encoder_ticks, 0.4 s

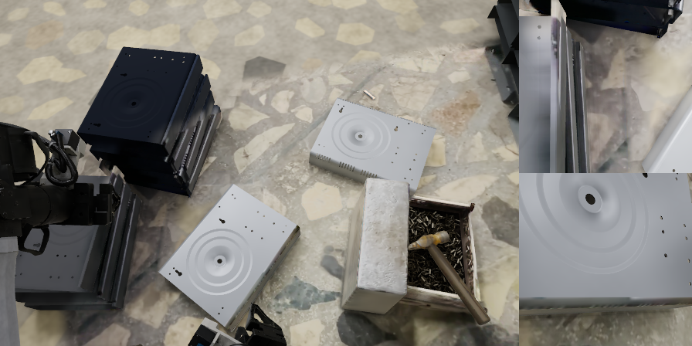R joints 94 103 76 -45 51 19, 102 78 145, 76 25 -60, 63 -49 60, 50. L joints 12 77 99 -85 6 11, 271 353 304, 46 0 -89, -1 -100 0, 92. Camera 21 -2 862, 48 9 -87, 5 -100 -8
3117,3219,2911,1534,2633,2268,50,2185,2922,3169,1077,2117,2179,92

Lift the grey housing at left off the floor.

3140,3341,2965,1630,2706,2193,50,2185,2922,3169,1077,2117,2179,92
